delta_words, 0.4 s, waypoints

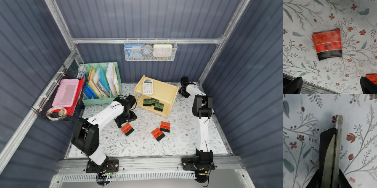R 411 860 701, 31 88 36, 69 5 -72, 22. L -105 761 363, 0 100 -1, 85 0 52, 87. Camera 881, 0 77 64, 100 0 0

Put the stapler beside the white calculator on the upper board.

R right 2 up 36 away 6 tipaway 4 cw 1 tipright 1 close 11 L right 0 open 1
